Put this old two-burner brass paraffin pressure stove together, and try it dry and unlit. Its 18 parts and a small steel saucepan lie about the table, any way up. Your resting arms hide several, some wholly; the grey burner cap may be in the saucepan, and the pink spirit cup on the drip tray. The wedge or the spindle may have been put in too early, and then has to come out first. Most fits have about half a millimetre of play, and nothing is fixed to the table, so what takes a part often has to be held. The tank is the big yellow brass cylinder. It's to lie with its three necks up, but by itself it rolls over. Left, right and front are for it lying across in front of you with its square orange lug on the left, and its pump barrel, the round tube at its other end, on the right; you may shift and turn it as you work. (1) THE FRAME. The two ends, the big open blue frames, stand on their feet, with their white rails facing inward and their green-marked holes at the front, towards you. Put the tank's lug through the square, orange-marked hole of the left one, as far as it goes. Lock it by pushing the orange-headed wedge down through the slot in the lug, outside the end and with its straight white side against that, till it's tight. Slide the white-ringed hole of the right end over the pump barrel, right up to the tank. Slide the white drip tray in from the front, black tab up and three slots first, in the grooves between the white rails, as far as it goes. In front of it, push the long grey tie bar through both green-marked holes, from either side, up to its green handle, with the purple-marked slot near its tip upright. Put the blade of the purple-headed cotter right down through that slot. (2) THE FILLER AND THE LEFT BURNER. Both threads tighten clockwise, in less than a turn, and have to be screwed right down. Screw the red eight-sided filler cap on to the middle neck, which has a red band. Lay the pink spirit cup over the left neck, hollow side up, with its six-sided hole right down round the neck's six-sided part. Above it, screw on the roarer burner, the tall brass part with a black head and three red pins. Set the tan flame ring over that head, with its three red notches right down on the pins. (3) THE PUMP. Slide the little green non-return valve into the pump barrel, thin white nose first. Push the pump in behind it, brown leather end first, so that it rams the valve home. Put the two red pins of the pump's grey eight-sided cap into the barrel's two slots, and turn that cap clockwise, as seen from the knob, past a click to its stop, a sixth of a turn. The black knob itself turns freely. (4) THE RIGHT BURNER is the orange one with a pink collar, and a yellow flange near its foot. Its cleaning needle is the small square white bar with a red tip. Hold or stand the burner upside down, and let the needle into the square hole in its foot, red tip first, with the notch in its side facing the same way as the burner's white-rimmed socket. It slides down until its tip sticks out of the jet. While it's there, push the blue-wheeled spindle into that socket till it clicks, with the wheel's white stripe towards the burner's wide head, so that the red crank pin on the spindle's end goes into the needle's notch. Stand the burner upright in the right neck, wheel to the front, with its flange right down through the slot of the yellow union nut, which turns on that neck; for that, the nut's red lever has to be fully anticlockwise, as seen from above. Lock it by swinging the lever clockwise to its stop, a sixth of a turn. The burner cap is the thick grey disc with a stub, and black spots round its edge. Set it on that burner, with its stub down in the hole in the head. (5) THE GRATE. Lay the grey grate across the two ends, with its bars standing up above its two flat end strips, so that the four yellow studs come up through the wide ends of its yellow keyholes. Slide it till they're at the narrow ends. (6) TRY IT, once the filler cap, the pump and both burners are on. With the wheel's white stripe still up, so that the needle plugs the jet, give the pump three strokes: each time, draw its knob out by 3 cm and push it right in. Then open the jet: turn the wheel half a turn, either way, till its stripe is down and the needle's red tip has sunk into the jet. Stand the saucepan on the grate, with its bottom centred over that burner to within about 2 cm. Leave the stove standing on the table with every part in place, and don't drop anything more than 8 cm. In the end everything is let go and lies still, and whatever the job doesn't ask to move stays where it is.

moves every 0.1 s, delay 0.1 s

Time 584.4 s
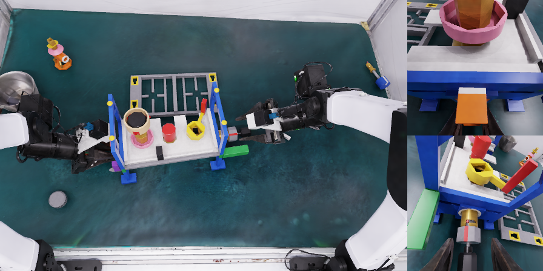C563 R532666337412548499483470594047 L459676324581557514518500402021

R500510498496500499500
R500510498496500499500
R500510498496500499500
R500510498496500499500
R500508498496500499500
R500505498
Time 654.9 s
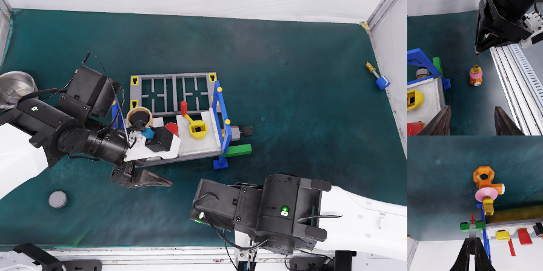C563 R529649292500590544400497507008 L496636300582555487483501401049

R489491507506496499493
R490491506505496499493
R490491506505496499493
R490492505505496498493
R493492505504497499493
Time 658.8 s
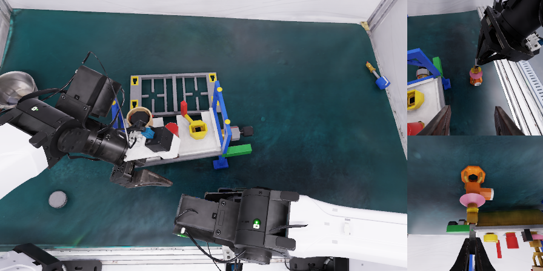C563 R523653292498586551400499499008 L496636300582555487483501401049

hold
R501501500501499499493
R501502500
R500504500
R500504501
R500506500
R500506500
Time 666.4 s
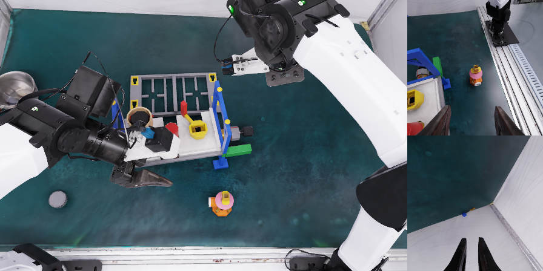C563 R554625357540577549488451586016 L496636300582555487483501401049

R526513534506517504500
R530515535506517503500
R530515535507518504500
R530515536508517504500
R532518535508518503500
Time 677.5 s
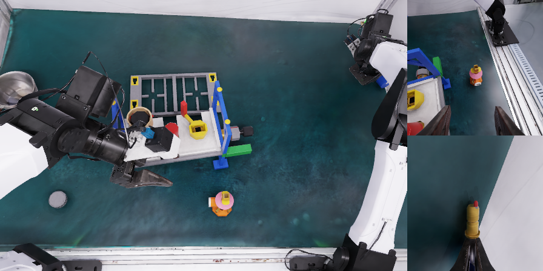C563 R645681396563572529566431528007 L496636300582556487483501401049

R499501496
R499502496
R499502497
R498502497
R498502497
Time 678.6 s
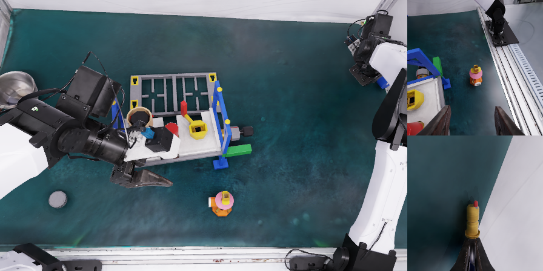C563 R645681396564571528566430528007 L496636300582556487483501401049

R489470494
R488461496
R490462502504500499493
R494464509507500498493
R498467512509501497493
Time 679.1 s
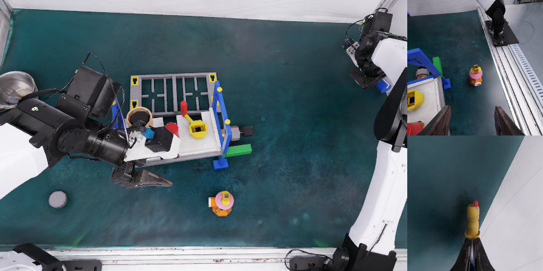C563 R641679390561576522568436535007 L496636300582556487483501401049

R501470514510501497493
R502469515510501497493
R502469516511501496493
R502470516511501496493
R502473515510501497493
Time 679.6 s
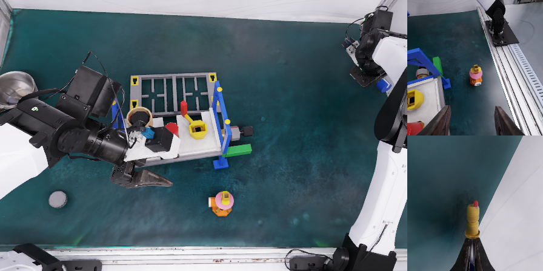C563 R641677390561576522568436534007 L496636300582556487483501401049

R503481512507501497493
R504492506503501498493
R503501500
R502506498
R501506498
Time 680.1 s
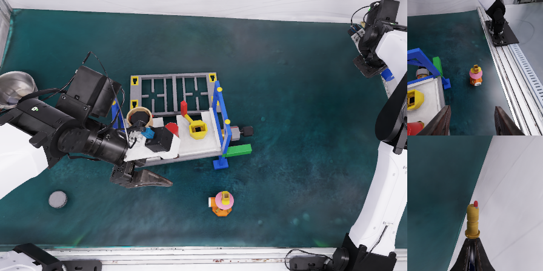C563 R641670394563572528567431528007 L496636300582556487483501401049

R501506498
R500506498
R500506498
R500506498
R500506498
R500506498
R500506498
R487499503504500502493 L499498499498496498513
R474493508509500503493 L497497498496491497513
R462487512514500504493 L495495496495487496507
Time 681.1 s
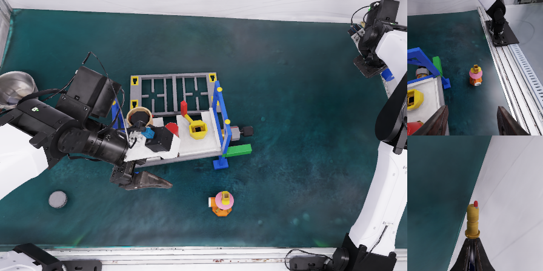C563 R640670394563572528567431527007 L496637299582555487484500401058

R467483512513499504493 L497492498498489496500
R466469515517500504493 L498490503498488495500
R467462516520501505493 L499492507497487494500
R462462515522501507493 L498493507495485494500
R469470512517500506493 L498492508497488495500
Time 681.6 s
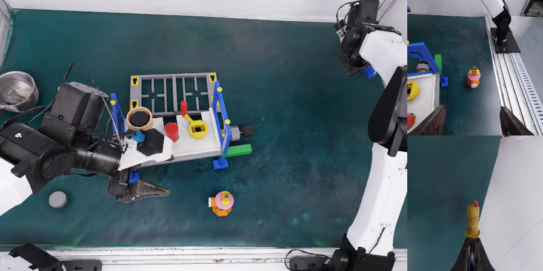C563 R628668397560571536570431519007 L495636297586550495497494400061

R466471511518500507493 L499488511497487494500
R465472510518500508493 L499488513497486493500
R459470508520500509493 L498489513496484492500
R454465510522499510493 L498485516496483491500
R451462510523499511493 L499482519495483490500
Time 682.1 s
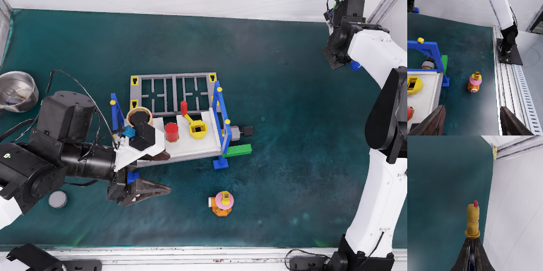C563 R615663399556568547574433508007 L494634297590544504510487401061

R454462509523499512493 L500481521495484489500
R455463507522499513493 L501481521495485488500
R456465504521499514493 L501479522495485487500
R456466503521499514493 L501477522496485487500
R455465501521499515493 L501474524496486486500
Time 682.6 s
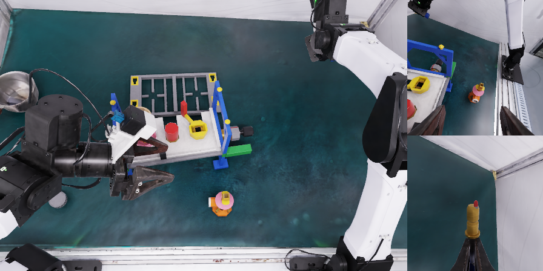C563 R598654400548563561581442496007 L494630302593534514524475406061

R454465500521498516493 L501473525496486485500
R456465499520498516493 L501473525496487485500
R456464497520498517493 L501474526496488484500
R456464496520498517493 L501473527495488483500
R458466495519497517493 L501475527496489484500
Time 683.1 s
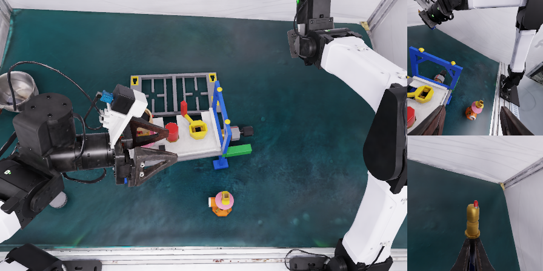C563 R582647398538558572589456489007 L495624308595522523530461413061

R458465493518497518493 L501473527496490483500
R457465491518496519493 L500472527496490482500
R460466490517497518493 L499474526496491482500
R459466488517496519493 L499475525497492481500
R459465487517496520493 L499475526497493480500
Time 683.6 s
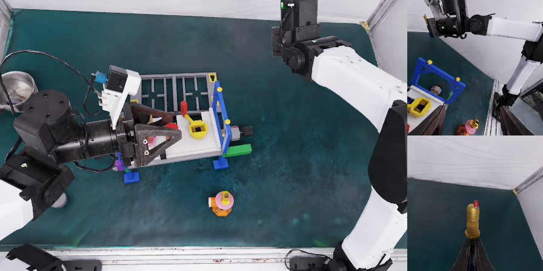C563 R567640394526552581595474486007 L497620315595508529529446421061

R463468487516496519493 L498476523498494481500
R462466485516495520493 L497476522498494480500
R461465483516495521493 L496477520498495478500
R464468483514495520493 L495479518499496480500
R463466481514495521493 L494480513501496485500
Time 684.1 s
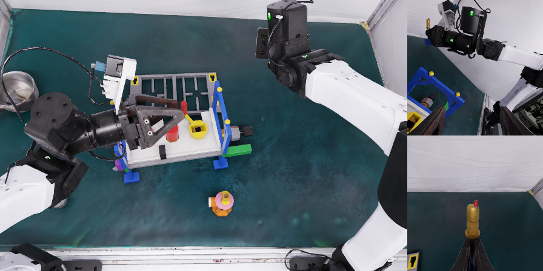C563 R553634387514546588599494487007 L499619323595494532520432429061

R463466479514494522493 L493476507505496489500
R469470480512494520493 L494477503506496492500
R468469478512494522493 L494484504505496494500
R467468476512493523493 L494488505504495496500
R471471478511494521493 L495490505504495497500
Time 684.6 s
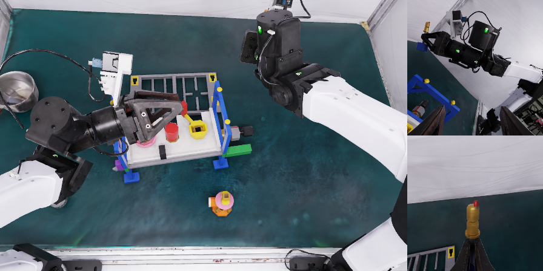C563 R541628379501539592599515492007 L498615324594486532514430430061

R469469475511493522493 L496493505503496498500
R470468473511493524493 L497495503502497498500
R474472475510493521493 L498498501
R473471472509492522493
R473470470509491524493
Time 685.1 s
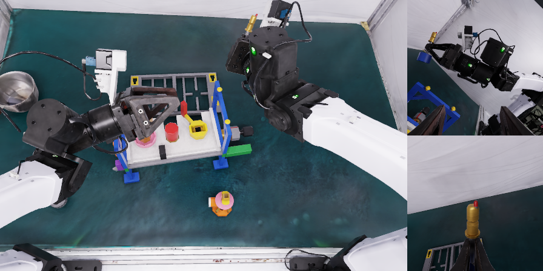C563 R531623370488531594593536500007 L497613325592482535515432428061

R477473474508492521493
R476472470508491523493
R477471468507491524493
R481475472506492521493
R480473469506491522493
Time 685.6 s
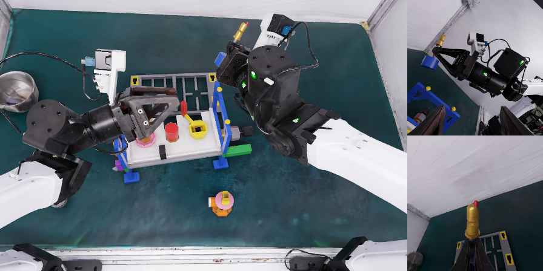C563 R523618359475523594582556508007 L497613325592482536515432428061

R480473466506490524493
R484478471505491520493
R485476470505490520493
R487476473505491520493
R487479470504491520493
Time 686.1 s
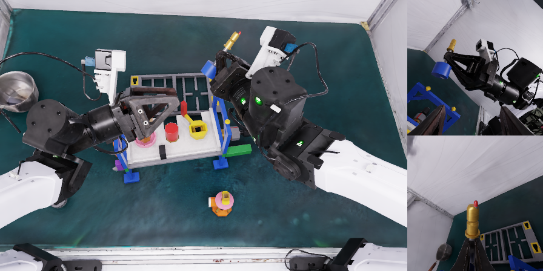C563 R517613349464515592568571515007 L497613325592482536515432428061

R489481477504492516493
R492481480504493514493
R494483482503493513493
R494484481503493512493
R494485482503493511493
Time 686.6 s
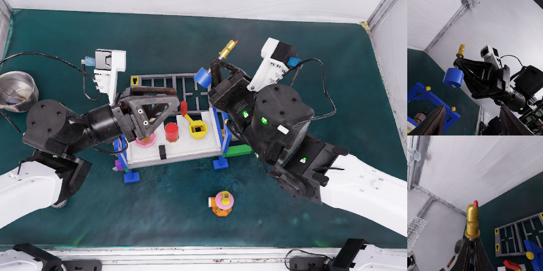C563 R514611343457509590556581519007 L497613325592482536515432428061

R495486484503494510493
R495487484503494510493
R495487484503494509493
R495487484504494509493
R496487487504495508493
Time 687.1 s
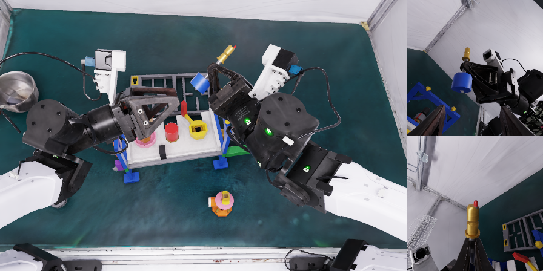C563 R513609339453506588549585520007 L497613325592482536515432428061

R497488490504495506493
R498489492504496505493
R498489493504496504493
R499490493504496504493
R498490493504496504493
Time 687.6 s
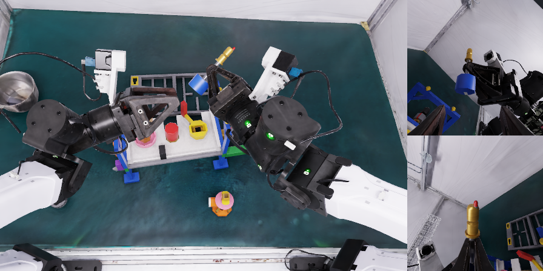C563 R512609337452504588546586521007 L497613325592482536515432428061

R499491494503497503493
R498493496502498502493
R499496498
R499500499
R500502500
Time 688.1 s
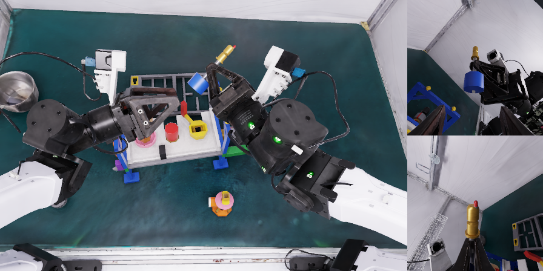C563 R512606336449500586542587525007 L497614325592482536515432428061

hold
R500502500
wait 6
L505496504500502501500
L510493507501503502500
L515491510501503501500
L516490509
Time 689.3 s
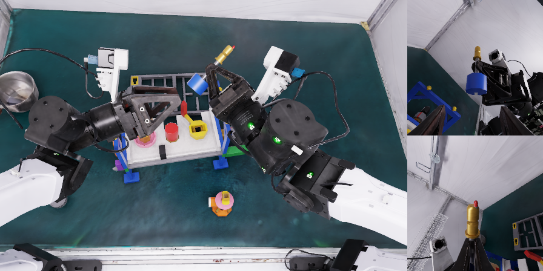C563 R511606336449500586542587525007 L498614327592484535515431429061

L516492506
L513492506
L508491507503498500500
L507491508503497500500
L507491508503497499500
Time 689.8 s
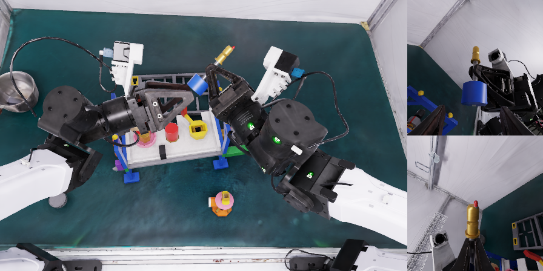C563 R511606336449500586543587525007 L503613327594485532513431429061

L509490508504498499500
L506491508504497499500
L505490508504497499500
L504490507504497499500
L504490507503498499480
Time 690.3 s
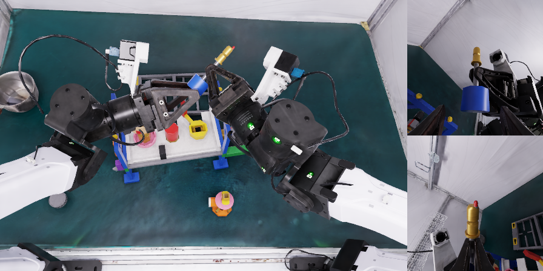C563 R511606336449501586543587525007 L505613328594485532513431429061

L503491506503498499480
L502491506503498499489
L501492505503498499500
L501492505503498499500
L501492505503498499500
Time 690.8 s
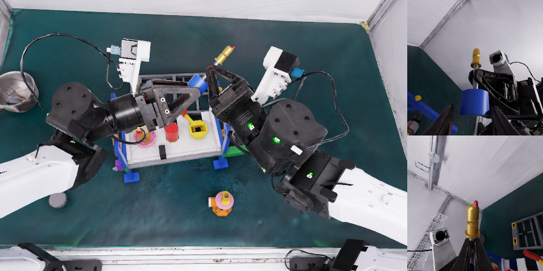C563 R511606336449501586543587525007 L506613329593485532513431429042

L501493504503498499495
L501495503502498500495
L500498501
hold
hold
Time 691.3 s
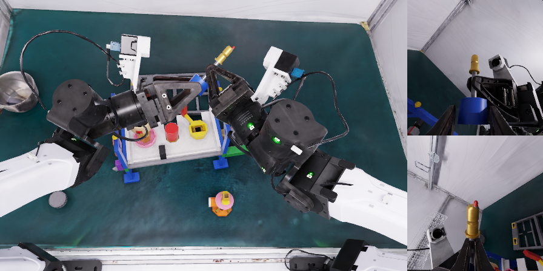C563 R511606336449501586543587525007 L506611330593484534514433428037

hold
L500499499500501500462
L500499499500501500462
L499499500500500500470
L499499500500500500470
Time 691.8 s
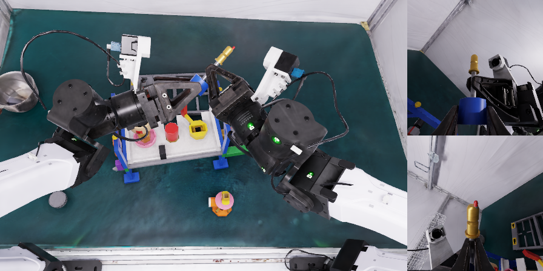C563 R512607336449501586543587525007 L507611330593484533514433427030

L500499500500500500470
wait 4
R500499500500500501514
R500499500500500501511
R500499500500500501509
L499497499
L499496499
L499496499
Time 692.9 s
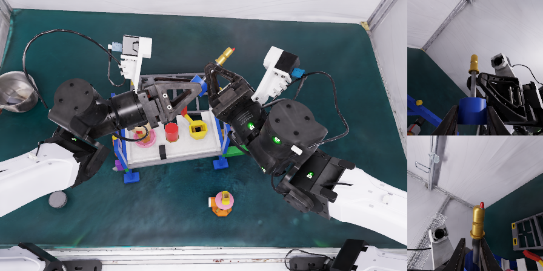C563 R512606336449500586543587525018 L507612330593485534515432429030

R505501492 L499496499
R509501485 L500496499
R512501480 L500496498
R510501486 L500497499
R509506491 L499498499
R508513494497502496500 L499498500
R507515493497502495500
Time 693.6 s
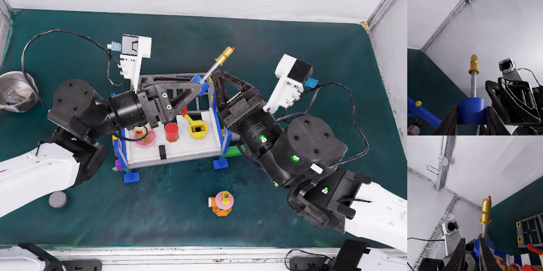C563 R514603329448496585539588528018 L507611330593484533515432428030

R507513493497502496500
R507512493497502496500
R507513494497502496500
R507513494497501496500
R506513496497501496500
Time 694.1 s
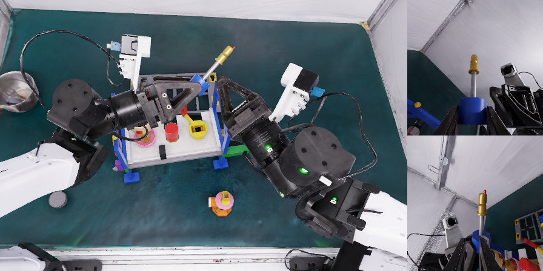C563 R516603326448496585539588528018 L507611330593484533514433427030

R504513498497501495500
R502513500497501495500
R501514501497501495500
R501513501497501496500
R501513501497501496500
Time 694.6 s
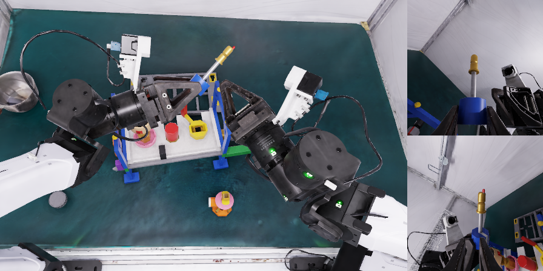C563 R517603325448497585539588527018 L507611330593484533514433427030

R501511501498501496500
R501508501499501497500
R501504501
hold
hold
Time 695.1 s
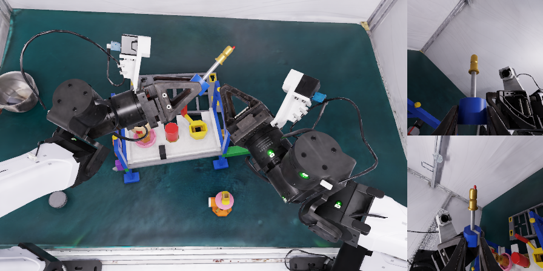C563 R518606325449500586543587525018 L507611330593484533514433427030

hold
hold
R501506496501500492509 L492503495503499507490
R502512491502499484509 L484504490506497514490
R503517487503498478505 L478509483508496521490
R505520486504498474500 L475520481508497525490
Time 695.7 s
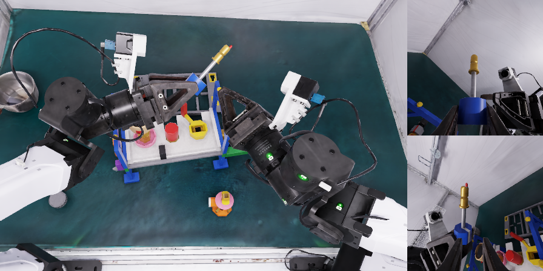C563 R518608324448503586549583526026 L504607328593486535519438424030

R505522487505497472500 L476537480505499529490
R505524488505497471500 L477548479502500531490
R506524488505496470500 L477552475502503531490
R506523487505496471500 L476549471503505531490
R506522487505496471500 L476547467503508529490
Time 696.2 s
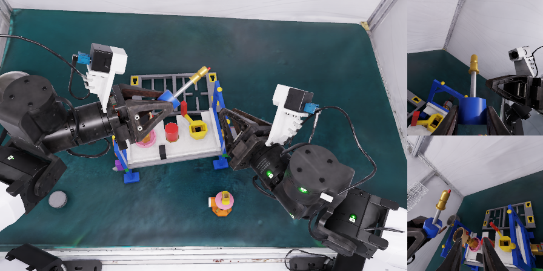C563 R520615318447515584571561534026 L493611319592508539539459417030

R506522488505495471500 L476545464503511529490
R506517493504497479500 L484534472501510521490
R506515493504497479500 L485532469501513519490
R506514492505496479500 L484533466502515518490
R505511493504496483500 L487526471501513514490
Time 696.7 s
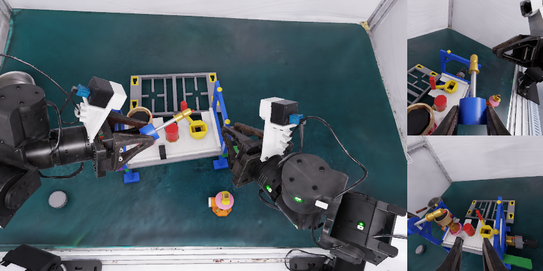C563 R521621314448526581584535542026 L485623310588532534542478412030

R506511493505496482500 L487526468502516513490
R506512492505495480500 L487528465503520513490
R504510493504496484500 L490522471501517510490
R505510493504496482500 L491527470501520508490
R506510493505495481500 L492531469502522506490
